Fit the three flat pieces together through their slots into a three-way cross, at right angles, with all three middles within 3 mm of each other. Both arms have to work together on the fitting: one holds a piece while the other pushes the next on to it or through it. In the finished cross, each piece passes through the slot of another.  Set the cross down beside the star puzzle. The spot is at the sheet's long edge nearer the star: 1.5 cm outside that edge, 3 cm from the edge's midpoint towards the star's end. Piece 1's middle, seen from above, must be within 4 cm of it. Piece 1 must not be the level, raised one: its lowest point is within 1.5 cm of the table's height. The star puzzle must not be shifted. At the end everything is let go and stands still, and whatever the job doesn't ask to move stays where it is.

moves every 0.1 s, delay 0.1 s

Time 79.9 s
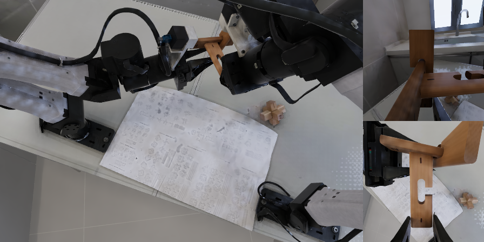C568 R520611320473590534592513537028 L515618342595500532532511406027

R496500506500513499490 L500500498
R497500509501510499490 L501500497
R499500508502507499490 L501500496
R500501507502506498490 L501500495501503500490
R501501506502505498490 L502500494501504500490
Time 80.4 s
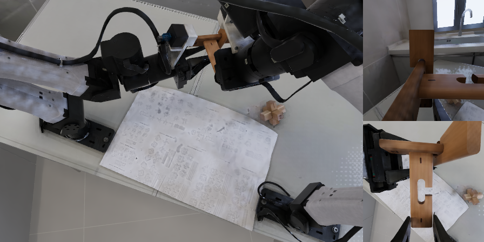C568 R518610321475591534594515530028 L515618343594500534534511407027

R501501506503505498490 L502500494501504500490
R502501506503504497490 L502500494501503500490
R502501506503504497490 L502500494501503500490
R502501506503504498490 L501500495501503500490
R502500506502503498490 L501500495501503500490
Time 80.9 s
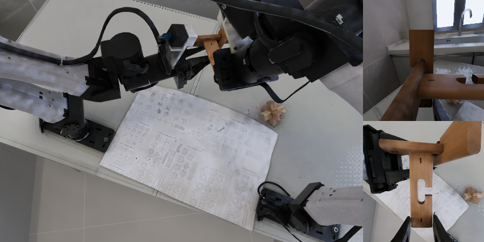C568 R518610321476591535595514528028 L515618343594500534534511406027

R502500505502502498490 L501500495501503500490
R501500504 L501500495
R501500503 L501500495
R501500503 L501500495
R502500503 L501500495
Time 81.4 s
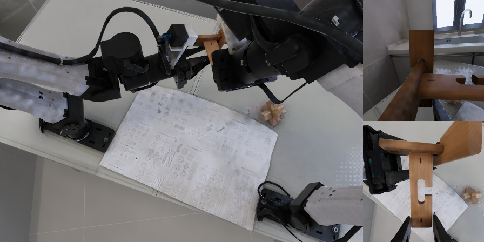C568 R518610321477591536595513528028 L515618343594500533533511406027

R501500503 L501500495
R501500503 L501500495
R501500503 L501500495
R502500503 L501500495
R502500503 L501500495
R501500503 L501500496
R505501502502497500490 L501500496
R509501501502492499490 L501500495
R509501501502492499490 L501500496
R510502500502491499490 L501501496
R511503500502490500490 L501501497
R510503499502490500490 L500501497
R511503499501489500490 L500501498
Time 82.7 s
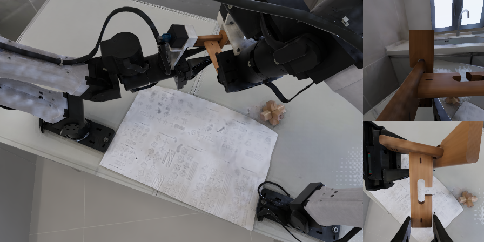C568 R520611321475590535592510539028 L515618342595499532531511406027

R511503499501489500490
R509503499501492501490
R507502498501494501490
R505502497500495501490
R505502497500497501490
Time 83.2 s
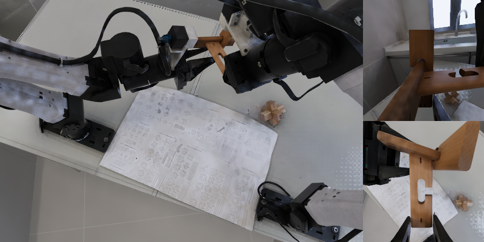C568 R522611322473590534588509546028 L516618341595499531530512405027

R504502497
R504502497
R504502497 L499501502
R504502497 L499501502
R503501497 L499501502
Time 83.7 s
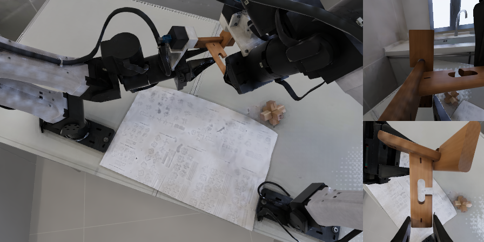C568 R523611322472589534587509548028 L516618341595499530530512405027

R503501498 L499501502
R502501498 L499501503
R502501499 L499501503
R502501499 L499501503
L499501503
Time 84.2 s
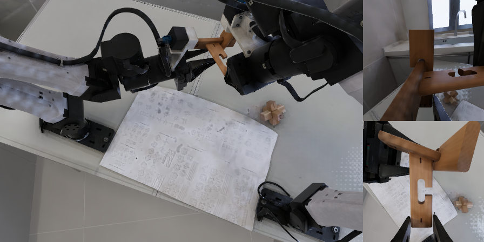C568 R523611321470589534587511548028 L516618341595499530530512405027

L499501503
L499501503
R500500498499504501490 L499501503
R498500497498507502490 L499501503
R497500496498510502490 L499500503
R496499495498512502490 L499500503
R496499495498513502490 L499500503
R496499496498513502490 L499500503
R496498497498512502490 L499500503
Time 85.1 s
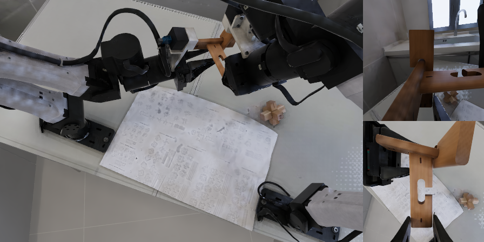C568 R521611320471589535592516537027 L516618341596500530529512405027

R497499498498510500490 L499500503
R498498500499509499490 L499500503
R497498503499507499490 L499500504
R497497505499506498490 L499499504
R497497506500504498490 L499499503
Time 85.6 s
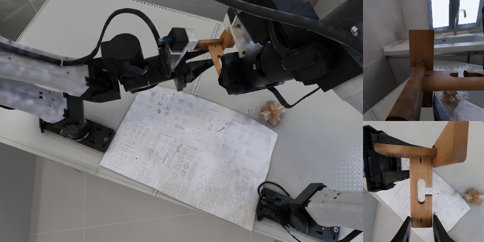C568 R520611320472589535594518530027 L516618341595500530530512405027

R496497507500503498490
R496497507501502498490
R497497505
R498497503 L501499498
R498497503 L501498497
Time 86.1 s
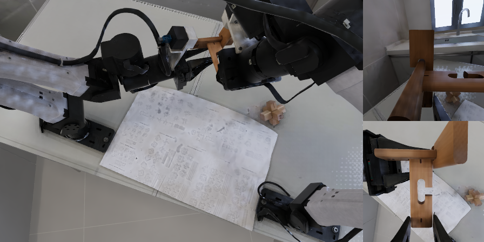C568 R519611321472589535594518528028 L515619342595500532532512406027

R498497503 L501499497
R498497503 L501499498
R498497502 L501499498
L501499498
hold
hold
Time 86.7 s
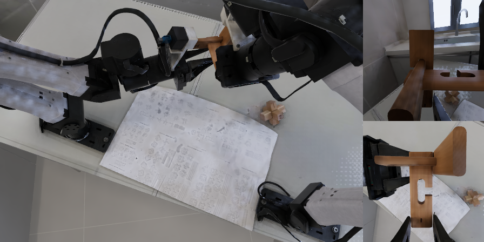C568 R519610322474590536595516527028 L515618341595500531531512406027

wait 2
R498499504499498503490
R497498508499496506490
R497498508499496506490
R496499509499495507490
R496499510499495508490
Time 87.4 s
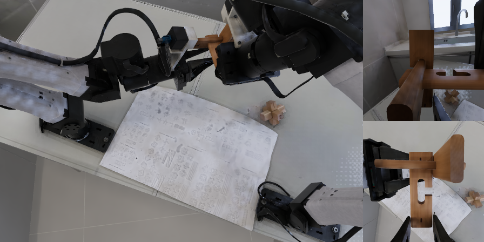C568 R518610324470589535594521528028 L515618341595499531531512406027

R496499510499495508490
R496499509499495507490
R495500509500495506490
R495500509500495506490
R496500506500495504490
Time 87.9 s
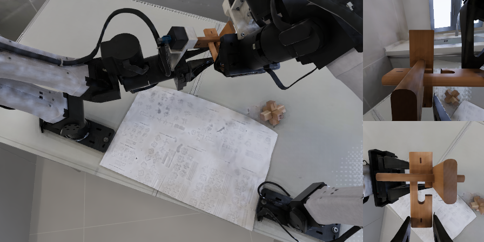C568 R518609327464587534592526530028 L515618341595499531531512406027

R496500503500496503490
R496500503500496503490
R496500502500497503490
R496500502500497503490
R496500502500497503490
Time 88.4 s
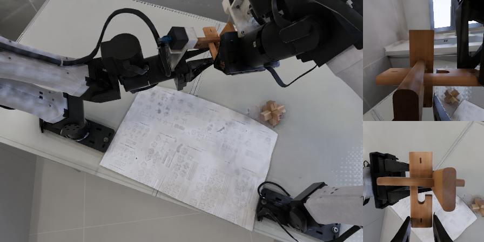C568 R518609328463587534591527530028 L516618341595499531531512406027

R497500501499497503490
R496500499499496502490
R496500499500497502490
R496500499
R496500498
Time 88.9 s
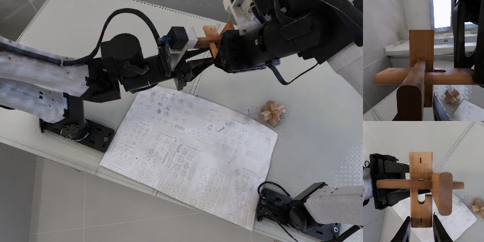C568 R518609329462586534591528531028 L515618341595499531531512406027

R496500498
R497500498
R497501498
R497501498
R498501498
R499501497
R500501497
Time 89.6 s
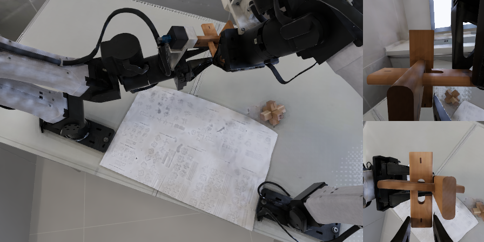C568 R517609330460585535590529533028 L516618341596499530530512405027

R502502496 L499500503
R502502496 L499500504
R502502496 L499500504
R502502497 L499499504
R502501498 L499500504
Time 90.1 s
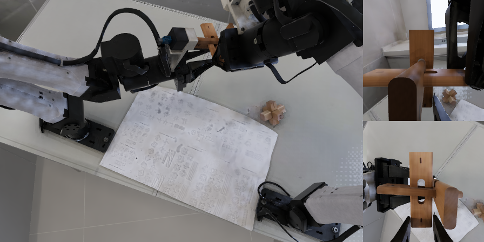C568 R517609329460585534590529533028 L516618340596499529529512405027

R501501499 L499499504
L499499503
L499499503
R501501498 L499499503
R501501497499502499490 L499499503
R503501497 L499499503
R505501498 L499499502
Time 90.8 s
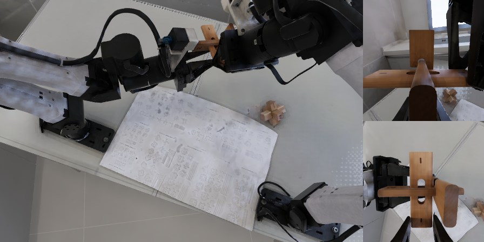C568 R517610329461586533590529532028 L516619340596500529529512405027

R506501498 L499499502
R507501498 L499499502
R506501497 L499499502
R507502497 L499499502
R508502497 L499499503
R508502496 L499499503
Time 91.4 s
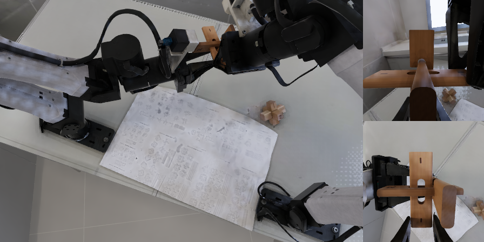C568 R517610328461586533590529533028 L516619340596500528528513405027

R509502497 L499499504
R509503497 L499499504
R510503499 L499499504
R510502501 L499499504
R510502502 L499499504
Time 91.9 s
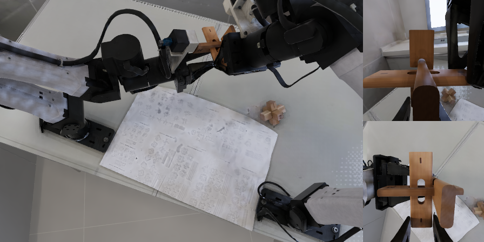C568 R518610328459585533589530534028 L516619339596500528528513405027

R510502503 L499499504
R510502503500503498490 L499499504
R510503503500503497490 L499499504
R510503502500503497490 L499499503
R510503502500503497490 L499499503
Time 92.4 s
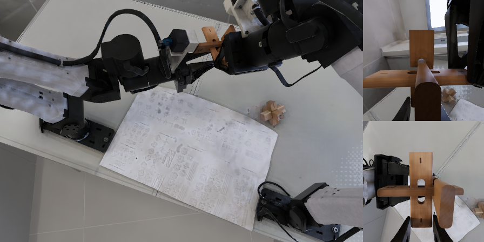C568 R518610328458585533589531534028 L516618340596500528528513405027

R510503502500503497490 L499499503
R509503502500503497490 L499500503
R509503502500504497490 L499500503
R509502502500504497490 L499500503
R509502503501504498490
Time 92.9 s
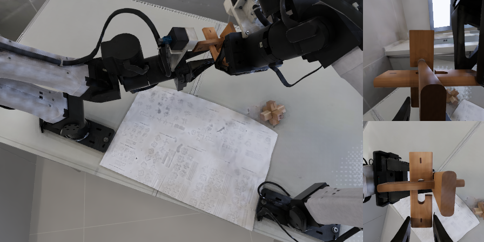C568 R518610327459585531589531534028 L515618343594500533533512406027

R507500504501503498490 L503500491500504500490
R507501504501503498490 L502500492501504500490
R506499505502503498490 L502499492501504500490
R506500505501503498490 L502500492501504500490
R506500504501503498490 L502499492501504500490
R505499505502503498490 L502500493501503500490
R505499504502503498490 L502499494501503500490
R505500504501503498490 L502500494501503500490
R505500504501503498490 L501500494501503500490
R505500504501503498490 L501500494501503500490
R505500504501503498490 L501500494501503500490
R505500504501503498490 L501500494501503500490
R505500504501503498490 L501500495501503500490
R505500505501503498490 L501500495501503500490
R505500505501503498490 L501500495501503500490
R505500505502503498490 L501500495
R504500504502503498490 L501500495
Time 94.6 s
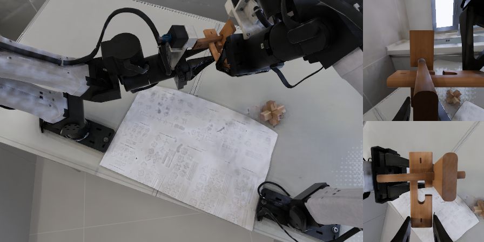C568 R519610327458585532589531534027 L515618342594499533533511406027

R505500504501503498490 L501500495
R505501503501503498490 L501500496
R505500504501503498490 L501500496
R505501504501503498490 L501500496
R505500504501503498490 L501501495
R503499504501503498490 L501501496
R501498504501503498490 L501500496
R500498505501503498490 L501501496
R499497507501503498490 L501500496
R498497508501503498490 L501500496
R498497510502503499490 L500500496
R498497511502503499490 L500500497
R499498510501503498490 L500500497
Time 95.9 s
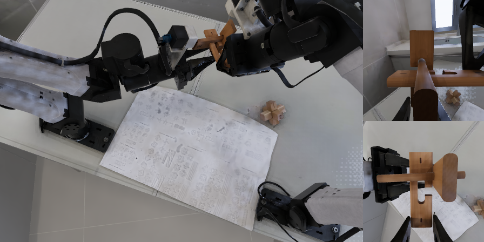C568 R519610327459586531589531534027 L515618342595499533532511406027

R499498511501502498490 L500500496
R499498511502502499490 L500500497
R500499510502502499490 L500500497
R501500509502502499490 L500500497
R502500508502502499490 L500500497
R503501507502502499490 L500500497
R503501506502502499490 L500500497
R504501506502502499490 L500500497
R503501507502502499490 L500500497
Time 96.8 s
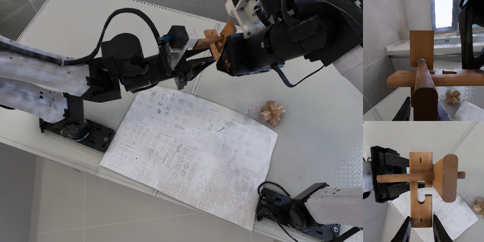C568 R519610327459586530589531534027 L516618342595499532532511406027

R503501507502502499490 L500500498
R503501507502502498490 L500500498
R503501507502502498490 L500500498
R503501507502502498490 L500500498
R503501507502502499490 L500500498
R503501507502502498490 L500500498
R503501507502502498490 L500500498
R503501507502502498490 L500500498
R503501507502502498490 L500500498
R503501507502502498490 L500500498
R503501507502502498490 L500500498
R503501507502502498490 L500500498
R500500505502502498490 L500500498
R497500502502502498490 L500500498
R495499502502502498490 L500500498
R493498501502502499490 L500500498
R492497501 L500500498
R490497501
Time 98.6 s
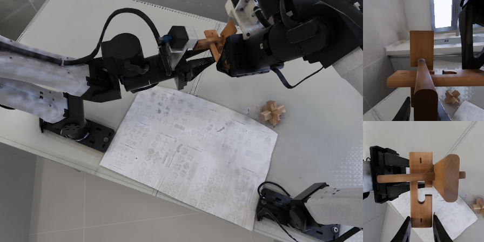C568 R519610327461586532590529532027 L516618342595499532531511406027

R489496502
R489496504
R489496505
R489496506
R489496506
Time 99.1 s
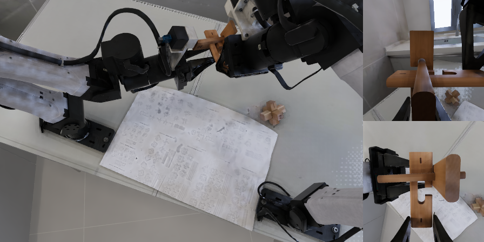C568 R519610327461586532590528532027 L516618342595499531531512406027

R490497506
R490497505
R490497505
R490497505
R490497505
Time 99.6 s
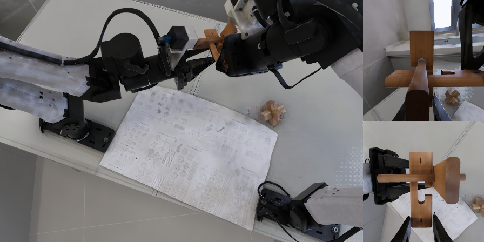C568 R518610327462586533591528531028 L516618342595499531531512406027

R491498503
R491498503
R491498502
R492498501
R493498500
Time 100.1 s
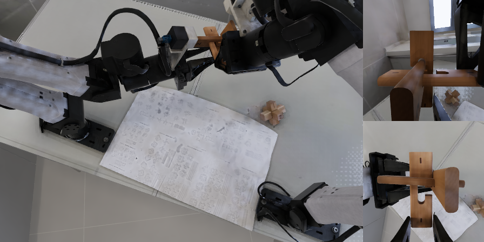C568 R518610328462586533591528530028 L516618342595499531531512406027

R493498500
R492498497500497502490 L500502500
R490498496499496503490 L501503500
R490498496499496503490 L501503500
R492498497499496503490 L501503500
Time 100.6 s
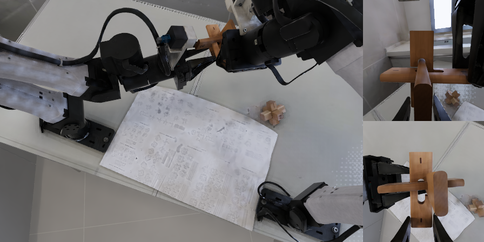C568 R519610330465587535592526528028 L515618342595498532532512406027

R492498496499496503490 L501503499
R493498496499497503490 L501503499
R497499497499496504490 L501503499
R501500499499496505490 L501503499
R503501499499496505490 L501502499
R505503498499497503490 L501502499
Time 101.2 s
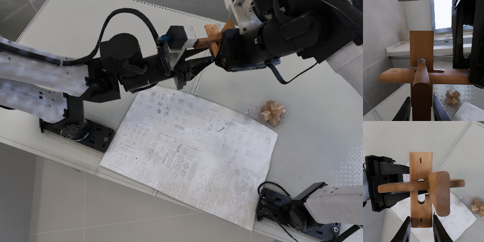C568 R518609330462586534591529530028 L515617342595498532532512406027

R507504499 L502503499
R510505499 L502502498
R511505500 L501502498
R512505500
R512505500
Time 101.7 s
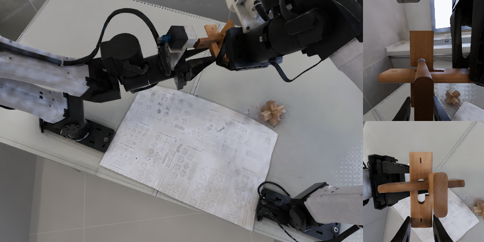C568 R519610330458585531589532532028 L515618342595499532532512406027

R513505501
R513505501
R512505501
R512505501
R512504501501502498490
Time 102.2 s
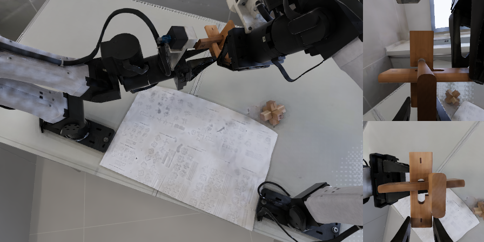C568 R519610330457585530589533533028 L515618342595499532532512406027

R512504501501502498490
R510503501
R507502501
R504501501
R503500501 L500499502
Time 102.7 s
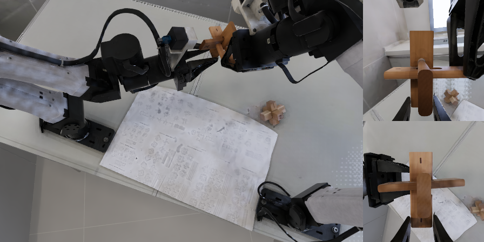C568 R521611330458585531589532532028 L516618341595499531530512405027

R502500500 L500499502
R502500500 L500499502
hold
hold
L500499502
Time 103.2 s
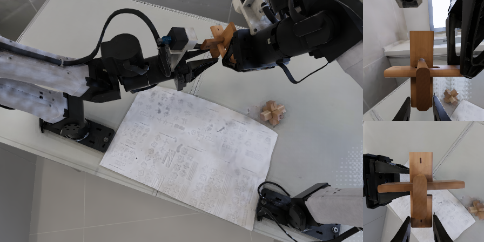C568 R522611330459585533590531532028 L516618340596499528528512405027

R500501498 L498499506499497500490
R500501498 L498499506499497500490
L498499506499497499490
L498498506499497499490
L498498506499497499490
R499500500 L499498505499497499490
R498500502 L499498504
R497500504 L499498504
R496499506 L499499504
R496499507 L499499503
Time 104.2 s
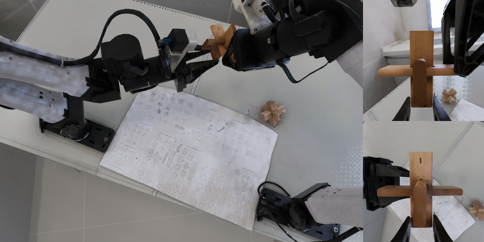C568 R522611331459585533590530532028 L516619340596500529529512405027

R495499508 L499499502
R496499506
R496499505
R496499505
R497499505
R497499505
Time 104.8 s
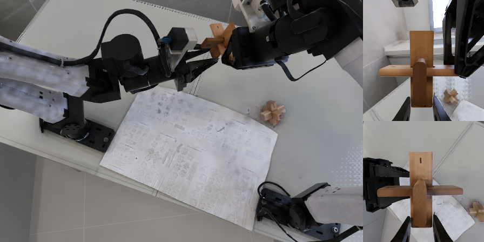C568 R522611332460585533590530532028 L516618341595499531531511406027

R497499503
R498499501
L501500498
L501500498
L501500498
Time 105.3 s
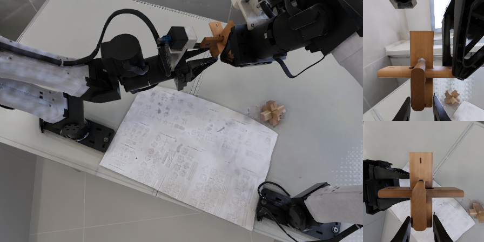C568 R521611333460586532590530532028 L515618342595499532532511406027

L501500498
L501500498
L501500498
R499499500500500500519 L501500498
R499499500500500500519 L501500498
R499499500500500500515 L501500498
hold
L499500503
L499500503
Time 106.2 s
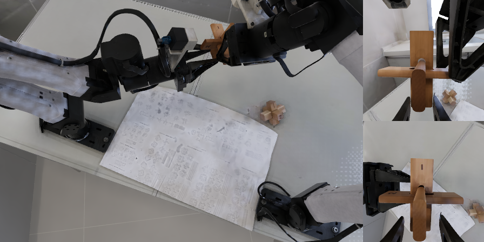C568 R521611333460586532590530531045 L516618340596499529529511405027

R501497498 L499500503
R503493496 L499500503
R506487494 L499500502
R508482493
R510478492
R511475492
